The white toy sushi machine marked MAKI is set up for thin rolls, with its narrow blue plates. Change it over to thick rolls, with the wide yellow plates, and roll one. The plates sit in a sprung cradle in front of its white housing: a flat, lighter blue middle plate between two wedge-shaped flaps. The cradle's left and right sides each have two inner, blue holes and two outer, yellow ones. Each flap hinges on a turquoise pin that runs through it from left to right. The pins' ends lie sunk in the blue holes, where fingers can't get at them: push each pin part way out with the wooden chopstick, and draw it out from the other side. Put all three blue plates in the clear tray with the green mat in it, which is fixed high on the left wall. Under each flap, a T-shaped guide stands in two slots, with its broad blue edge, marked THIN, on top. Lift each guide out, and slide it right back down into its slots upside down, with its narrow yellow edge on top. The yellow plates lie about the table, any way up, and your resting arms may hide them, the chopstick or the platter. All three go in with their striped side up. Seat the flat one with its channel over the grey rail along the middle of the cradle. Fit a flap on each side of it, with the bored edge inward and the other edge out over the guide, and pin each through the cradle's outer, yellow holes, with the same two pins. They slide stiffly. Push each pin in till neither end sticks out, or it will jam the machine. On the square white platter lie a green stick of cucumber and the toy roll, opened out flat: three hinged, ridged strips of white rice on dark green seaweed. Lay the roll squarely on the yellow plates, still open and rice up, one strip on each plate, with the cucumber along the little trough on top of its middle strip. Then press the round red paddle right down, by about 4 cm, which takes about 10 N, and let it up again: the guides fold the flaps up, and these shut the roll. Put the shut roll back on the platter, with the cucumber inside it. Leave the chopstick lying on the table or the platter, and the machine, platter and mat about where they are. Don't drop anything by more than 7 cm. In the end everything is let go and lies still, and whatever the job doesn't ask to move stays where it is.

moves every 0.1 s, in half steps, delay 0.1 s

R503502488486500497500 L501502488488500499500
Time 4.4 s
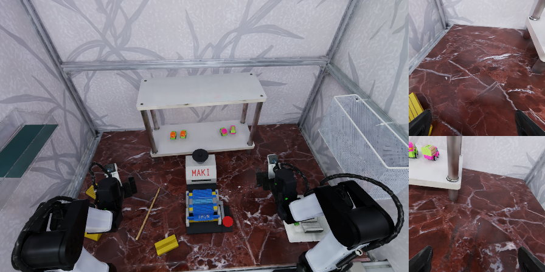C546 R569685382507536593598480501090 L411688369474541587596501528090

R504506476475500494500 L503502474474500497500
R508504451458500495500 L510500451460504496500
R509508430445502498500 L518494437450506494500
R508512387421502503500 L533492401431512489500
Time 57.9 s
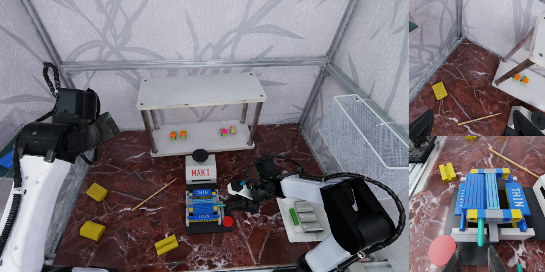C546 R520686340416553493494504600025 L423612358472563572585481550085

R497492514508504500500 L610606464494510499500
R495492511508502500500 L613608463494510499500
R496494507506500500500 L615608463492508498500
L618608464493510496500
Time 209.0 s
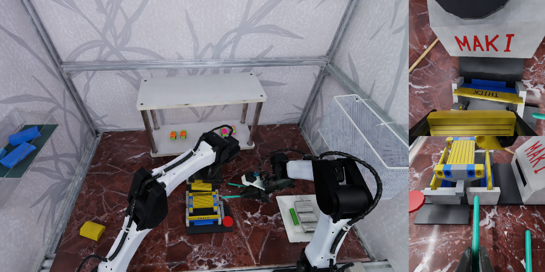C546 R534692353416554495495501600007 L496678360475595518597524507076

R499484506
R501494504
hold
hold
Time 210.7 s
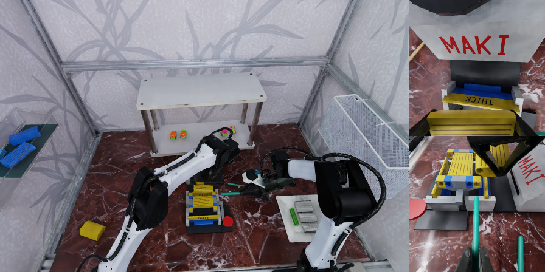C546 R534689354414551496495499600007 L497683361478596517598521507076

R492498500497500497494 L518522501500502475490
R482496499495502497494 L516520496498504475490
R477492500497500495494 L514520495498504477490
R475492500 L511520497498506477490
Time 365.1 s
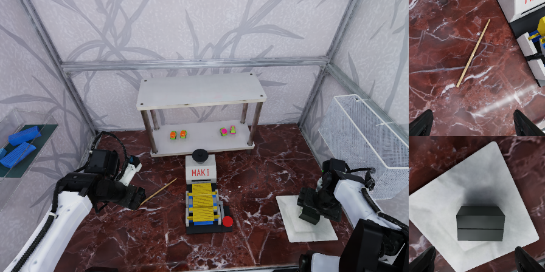C546 R599689336508599514588499452083 L438664339517589542593499463087

R470452482502500500500
R484470490
R493482494
R497490495
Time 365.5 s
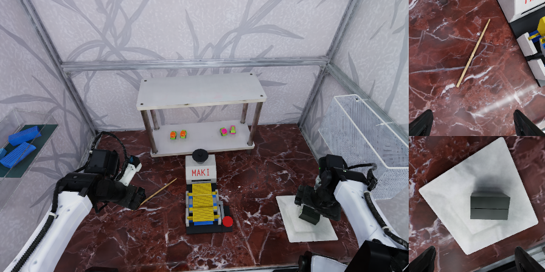C546 R593681333508599515589500453083 L438664339517589542593499463087

R499492498
R498490500
R500492502
R500494502
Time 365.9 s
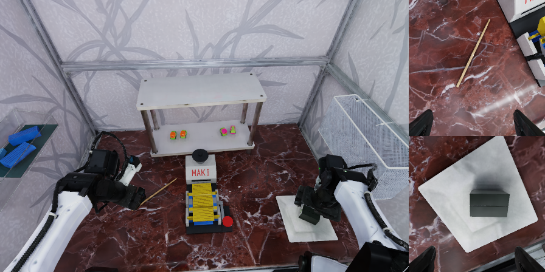C546 R593680333508599514588500453083 L438664339517589542593499463087

hold
hold
hold
hold
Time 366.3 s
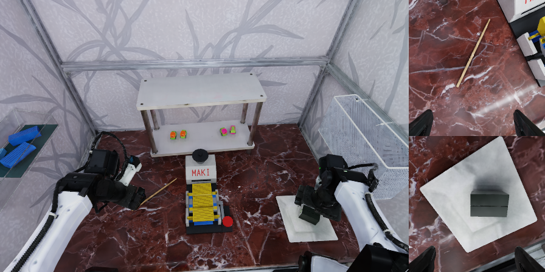C546 R593680333508599515588500453083 L438664339517589542593499463087

hold
hold
hold
hold
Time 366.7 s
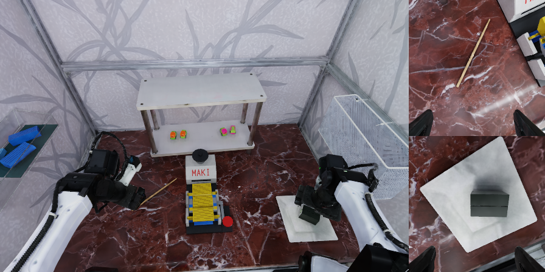C546 R593680333508599515588500453083 L438664339517589542593499463087

hold
hold
hold
hold
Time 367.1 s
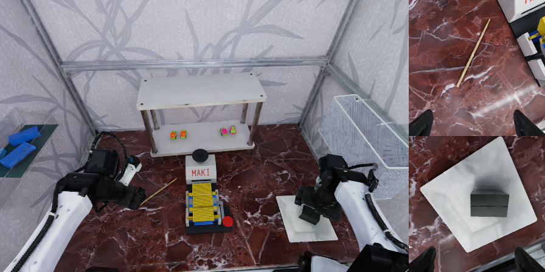C546 R593680333508599515588500453083 L438664339517589542593499463087

hold
hold
hold
hold
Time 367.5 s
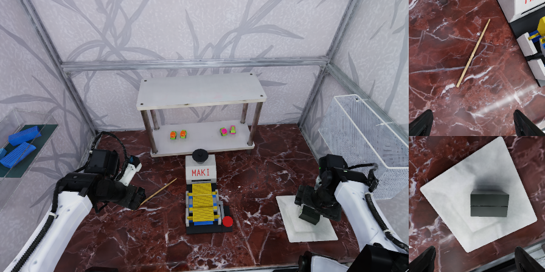C546 R593680333508599515588500453083 L438664339517589542593499463087

done
